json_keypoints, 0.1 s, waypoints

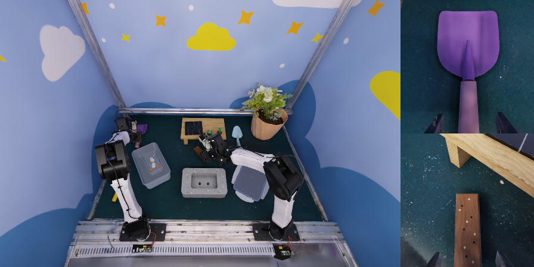R 392 14 76, 52 42 -74, 64 -77 0, 48. L 520 445 45, 59 4 -81, 8 -100 0, 47. Camera -121 65 880, 63 -2 -78, -1 -100 2
{"right": {"points": [330.4, -36.6, 165.7, 370.9, 40.3, 76.3, 414.0, -12.0, 76.5]}, "left": {"points": [449.3, 440.1, 141.4, 522.6, 411.6, 44.8, 517.4, 478.6, 44.5]}}

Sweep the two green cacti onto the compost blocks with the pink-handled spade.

{"right": {"points": [330.6, -35.7, 166.3, 370.5, 40.8, 76.3, 413.9, -12.1, 76.5]}, "left": {"points": [444.6, 440.4, 117.4, 515.7, 411.9, 19.2, 510.6, 477.9, 18.7]}}
